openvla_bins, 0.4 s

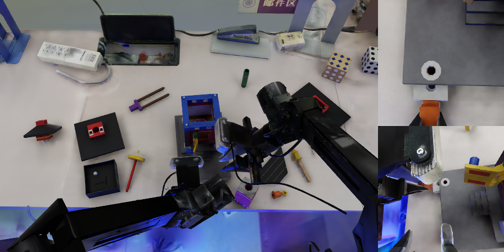R 84 86 800, -66 48 58, -2 -78 63, 24. L 0 165 867, -3 -4 100, 100 -8 3, 15. Camera 862, -1 -48 -88

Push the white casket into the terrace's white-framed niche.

128 128 128 128 128 128 67 128 123 131 128 128 128 0
